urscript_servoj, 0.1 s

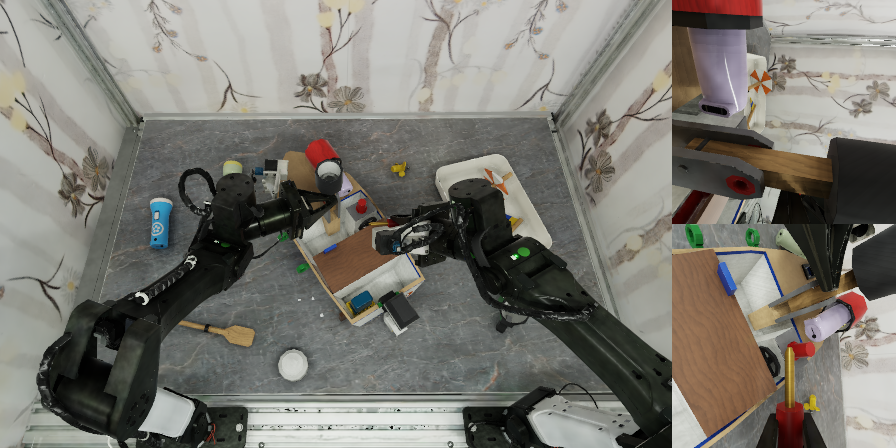R joints 29 75 61 -21 -16 -68, 328 -76 207, 52 60 -61, 76 0 65, 16. L joints -20 93 50 31 44 -82, 377 47 207, 42 -89 -18, 7 -16 98, 0. Camera 2 36 858, 45 0 -89, 0 -100 0
servoj([0.5034, 1.3130, 1.0646, -0.3656, -0.2710, -1.1901]) # right
rq_move(214) # right
servoj([-0.3419, 1.6273, 0.8769, 0.5386, 0.7728, -1.4338]) # left
rq_move(255) # left

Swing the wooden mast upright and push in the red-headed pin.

servoj([0.4266, 1.4485, 1.1282, -0.2037, -0.4540, -1.3910]) # right
rq_move(255) # right
